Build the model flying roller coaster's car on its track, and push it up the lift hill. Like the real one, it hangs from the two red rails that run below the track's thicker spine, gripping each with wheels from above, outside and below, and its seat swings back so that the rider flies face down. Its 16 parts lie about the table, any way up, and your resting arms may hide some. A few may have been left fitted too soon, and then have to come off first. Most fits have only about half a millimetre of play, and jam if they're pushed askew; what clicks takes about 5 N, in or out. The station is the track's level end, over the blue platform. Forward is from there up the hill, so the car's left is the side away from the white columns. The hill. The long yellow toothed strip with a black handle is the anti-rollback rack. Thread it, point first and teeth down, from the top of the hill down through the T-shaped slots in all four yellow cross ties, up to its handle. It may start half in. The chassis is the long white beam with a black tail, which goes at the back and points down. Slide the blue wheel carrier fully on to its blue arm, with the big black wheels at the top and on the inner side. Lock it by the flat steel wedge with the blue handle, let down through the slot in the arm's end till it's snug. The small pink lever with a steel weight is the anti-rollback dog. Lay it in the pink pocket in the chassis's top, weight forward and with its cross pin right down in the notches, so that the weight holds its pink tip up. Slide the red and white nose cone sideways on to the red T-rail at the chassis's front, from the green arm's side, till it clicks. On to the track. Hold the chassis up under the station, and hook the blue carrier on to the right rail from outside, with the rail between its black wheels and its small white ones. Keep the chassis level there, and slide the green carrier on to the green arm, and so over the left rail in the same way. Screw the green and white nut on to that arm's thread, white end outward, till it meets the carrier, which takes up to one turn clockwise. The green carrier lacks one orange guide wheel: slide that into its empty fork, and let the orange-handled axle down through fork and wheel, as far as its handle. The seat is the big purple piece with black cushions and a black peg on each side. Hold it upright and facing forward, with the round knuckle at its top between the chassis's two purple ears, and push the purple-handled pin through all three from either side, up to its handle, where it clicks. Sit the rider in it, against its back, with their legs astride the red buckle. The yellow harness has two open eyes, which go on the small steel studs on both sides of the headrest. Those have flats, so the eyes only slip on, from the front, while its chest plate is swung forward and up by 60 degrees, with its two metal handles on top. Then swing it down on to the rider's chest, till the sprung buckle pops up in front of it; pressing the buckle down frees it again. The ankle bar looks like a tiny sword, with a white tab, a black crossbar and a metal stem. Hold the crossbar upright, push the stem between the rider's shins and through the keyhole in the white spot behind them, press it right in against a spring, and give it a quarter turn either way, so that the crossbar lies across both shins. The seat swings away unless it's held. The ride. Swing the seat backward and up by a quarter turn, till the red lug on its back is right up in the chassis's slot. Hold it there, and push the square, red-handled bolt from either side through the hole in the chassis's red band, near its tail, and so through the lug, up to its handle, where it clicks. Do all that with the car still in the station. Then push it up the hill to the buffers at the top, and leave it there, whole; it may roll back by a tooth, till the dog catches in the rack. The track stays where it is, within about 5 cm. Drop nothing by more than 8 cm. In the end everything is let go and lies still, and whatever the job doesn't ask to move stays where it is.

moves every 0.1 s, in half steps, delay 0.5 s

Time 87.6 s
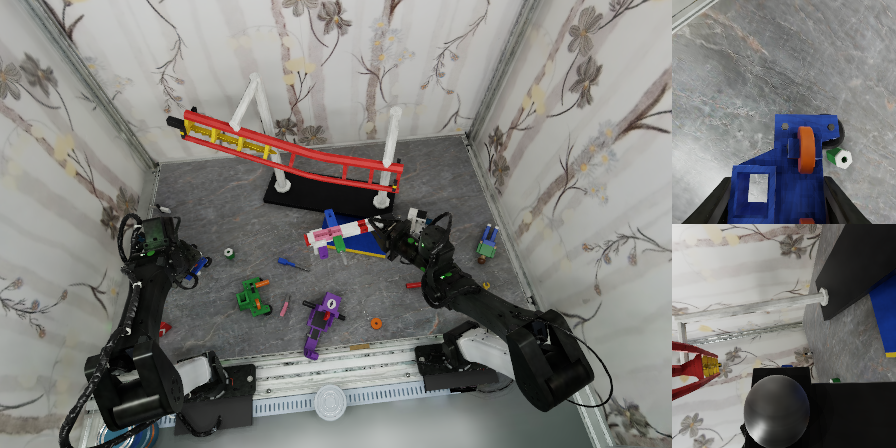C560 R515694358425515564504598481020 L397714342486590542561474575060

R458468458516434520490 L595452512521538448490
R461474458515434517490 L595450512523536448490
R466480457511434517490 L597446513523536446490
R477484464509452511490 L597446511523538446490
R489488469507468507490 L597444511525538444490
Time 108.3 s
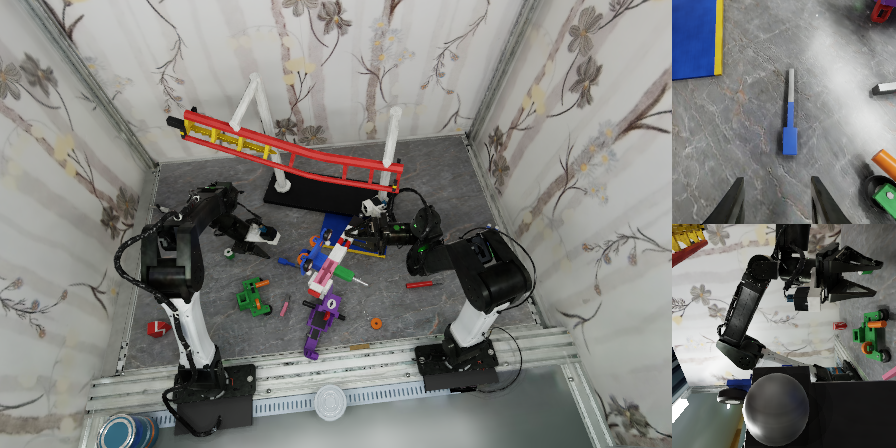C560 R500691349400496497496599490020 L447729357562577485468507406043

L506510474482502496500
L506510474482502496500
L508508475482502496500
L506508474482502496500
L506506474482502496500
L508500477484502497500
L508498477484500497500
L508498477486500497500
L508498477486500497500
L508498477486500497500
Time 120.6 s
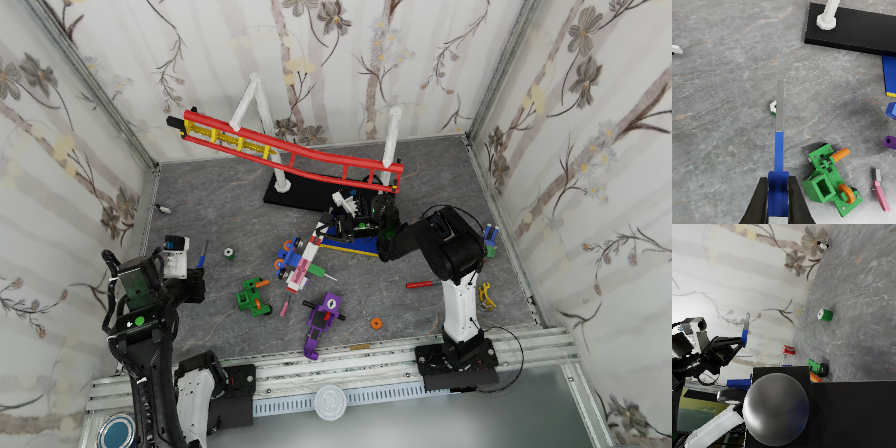C560 R481709362400507495505595532020 L412694329509569572600496492014

R495492492504494502490 L472478522511492513490
R495492492504494502490 L472478522511492513490
R497492494504494502490 L472478522511492513490
R497492494504494502490 L472478522511492513490
R497492494504494502490 L472478522511492513490
R497492494504494502490 L474476522511492511490
R497492494504494502490 L480478520509494509490
R497492494504494502490 L484482517507496507490
R497496494 L489488513506498505490
R498498496 L493490511506498503490
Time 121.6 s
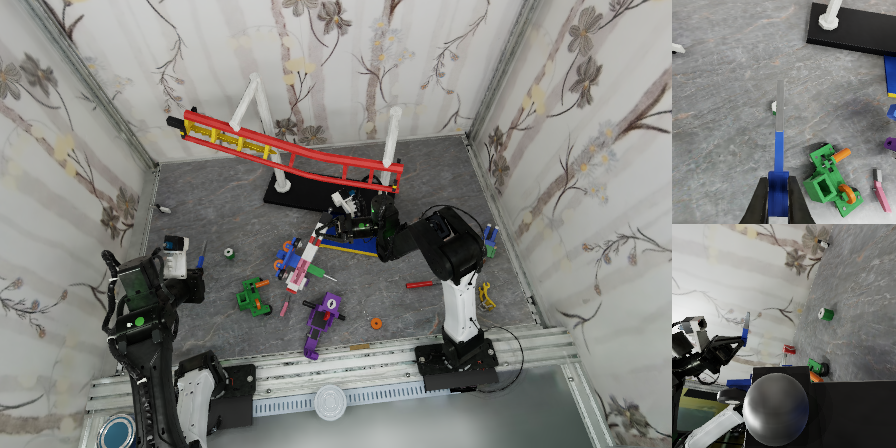C560 R481709361400507495505595532020 L412694329507569572600497494014

L493490511506498503490
L493490511506498503490
L493490511506500503490
L493490511506500503490
L495490512506500503490
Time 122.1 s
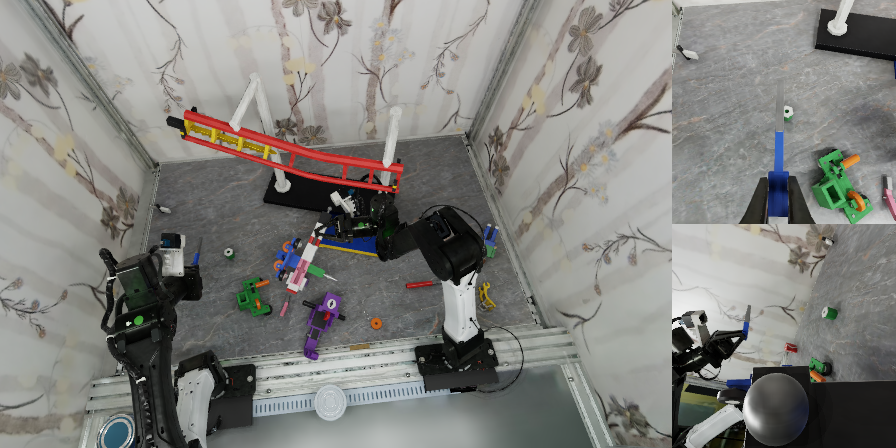C560 R481708361400506493504594533020 L410693330503568573600500495014

L495490512506500503490
L495490512506500503490
L480478502508484501490
L464466495508466501490
L484464497497464490490
L512470499484466479490
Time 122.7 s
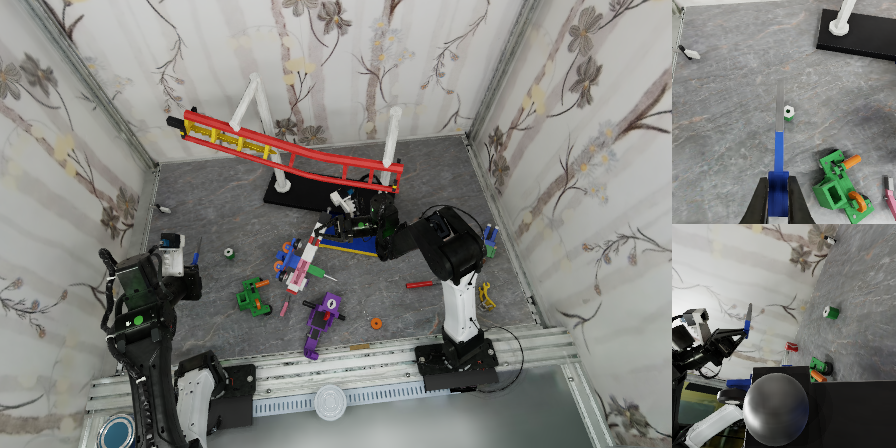C560 R481708360401506492503594534020 L409693330503568573600500496014

L536486501471472469490
L542502498463472465490
L539510491459470464490
L541508488459470462490
L545504486459470462490
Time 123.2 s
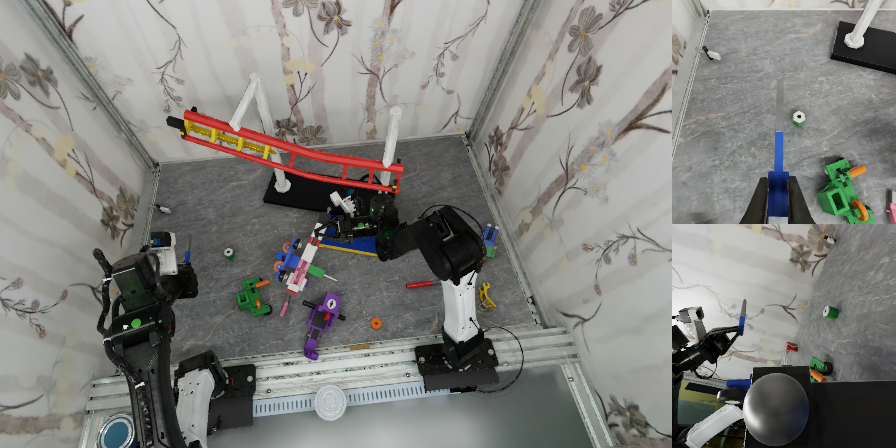C560 R481708360401506492503594534020 L408686330496567574600498508014

L548502484459472462490
L552504484459474462490
L554504483459474462490
L558504481457476460490
L560498481457478460490
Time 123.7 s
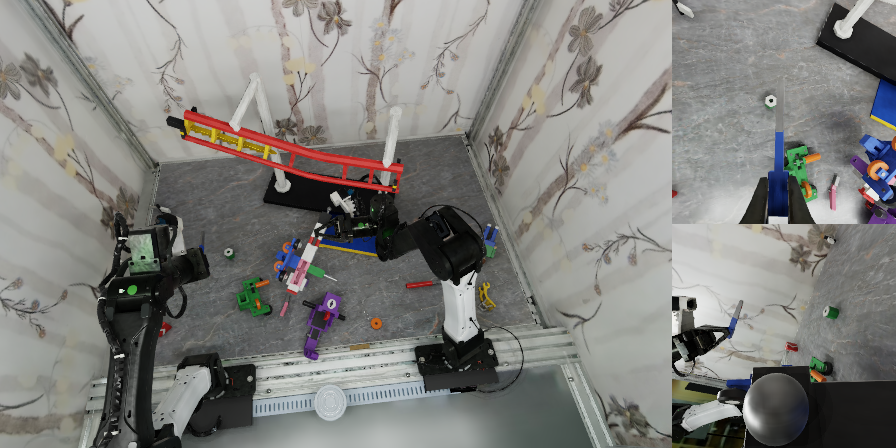C560 R481708360401506492503594534020 L418684332505582558595479521014

L562498481457478460490
L564500482455480460490
L566500480455480460490
L566498480456480458490
L566496478456480458490
